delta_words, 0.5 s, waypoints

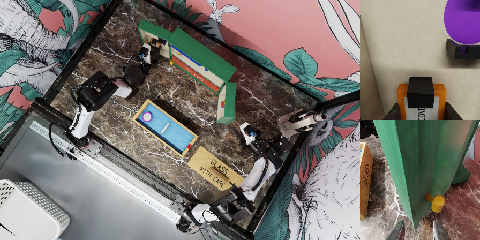R 237 1074 102, -58 38 73, 78 0 62, 29. L -121 1137 484, 41 0 91, 91 -2 -41, 46. Camera 1229, 0 99 12, 100 0 0

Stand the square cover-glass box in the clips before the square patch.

R right 0 open 1 L down 11 away 2 tipaway 4 cw 1 tipright 1 close 6
